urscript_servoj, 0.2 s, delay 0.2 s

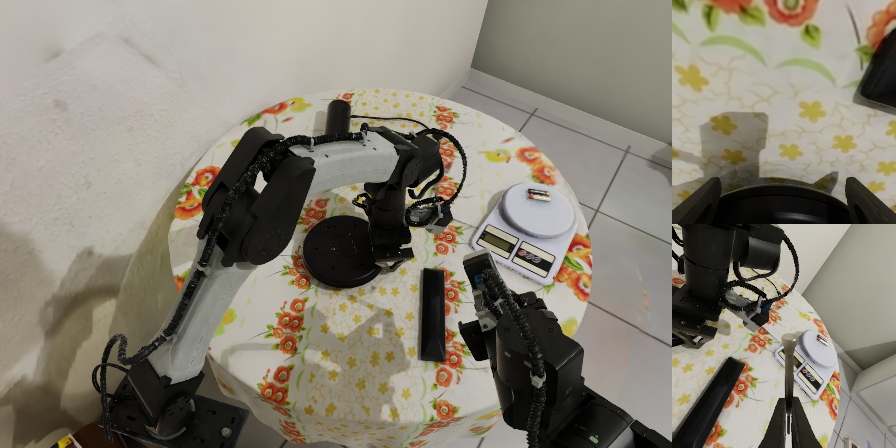R joints 51 38 20 -4 39 -17, 242 -138 189, 94 17 -29, 30 -82 49, 5. L joints -32 131 105 -60 2 35, 385 26 25, 3 -6 -100, -92 -39 -1, 93. Camera -113 -15 712, 60 17 -78, 27 -96 0
servoj([0.8941, 0.6686, 0.3505, -0.0650, 0.6766, -0.2936]) # right
rq_move(243) # right
servoj([-0.5547, 2.2900, 1.8360, -1.0556, 0.0326, 0.6156]) # left
rq_move(4) # left

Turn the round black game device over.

rq_move(255) # right
servoj([-0.5820, 2.1795, 1.6403, -1.0289, -0.0028, 0.8016]) # left
rq_move(2) # left
